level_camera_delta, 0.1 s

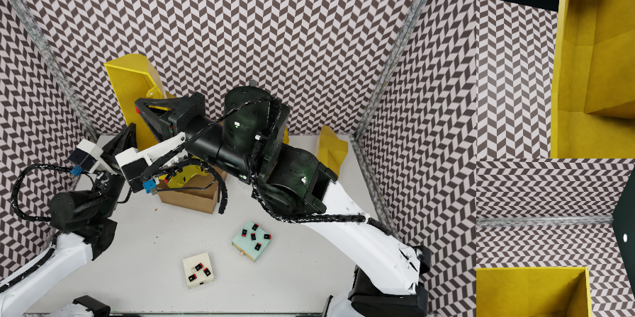R -142 272 327, -86 -9 49, 8 -100 -5, 14. L -227 400 417, 39 -64 67, 90 9 -44, 3. Camera 870, 0 77 64, 100 0 0

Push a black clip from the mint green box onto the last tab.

R491504510499501499486 L500500500500500500497
